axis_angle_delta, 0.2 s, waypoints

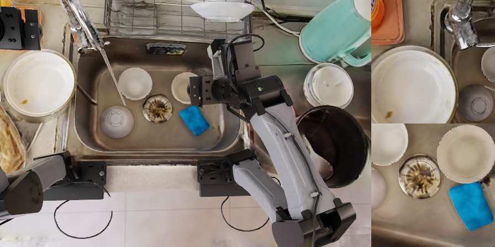R 214 -138 360, 32 24 -92, 15 -97 -21, 92. L 273 270 518, 44 0 -90, -1 -100 0, 92. Camera -5 5 1049, 18 -12 -98, -2 -99 12

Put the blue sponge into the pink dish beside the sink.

right position: 0.5 0.4 -3.6; rotation: -0.05 0.02 1.00 5.3
